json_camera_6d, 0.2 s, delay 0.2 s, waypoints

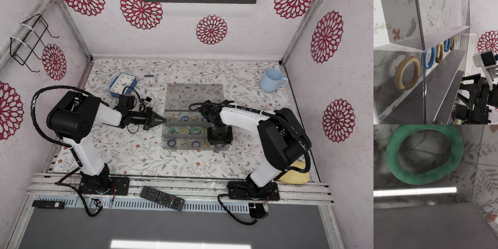R 147 82 879, 13 51 85, 99 -5 -13, 44. L -106 -18 910, 94 10 32, 33 -49 -81, 0. Camera 831, 0 -50 -86
{"right": {"position": [0.147, 0.082, 0.879], "rotation": [0.020, -0.858, 0.514, 0.991, -0.052, -0.126], "gripper": 0.044}, "left": {"position": [-0.106, -0.018, 0.910], "rotation": [-0.079, -0.866, 0.493, 0.327, -0.490, -0.808], "gripper": 0.000}}

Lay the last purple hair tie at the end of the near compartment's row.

{"right": {"position": [0.170, 0.023, 0.798], "rotation": [0.016, -0.860, 0.510, 0.992, -0.048, -0.113], "gripper": 0.072}, "left": {"position": [-0.109, -0.014, 0.914], "rotation": [-0.089, -0.859, 0.505, 0.351, -0.501, -0.791], "gripper": 0.000}}
